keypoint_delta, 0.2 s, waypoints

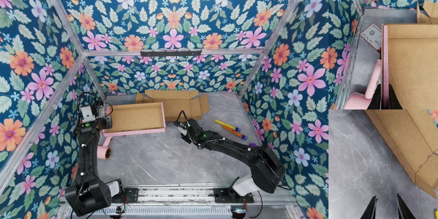R 115 795 441, -26 73 63, 59 -40 70, 31. L -337 679 444, -8 75 66, 100 2 10, 10. Camera 910, -1 79 61, 100 2 0

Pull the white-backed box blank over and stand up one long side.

R486517508489491507483477515 L499494500493492506514493508
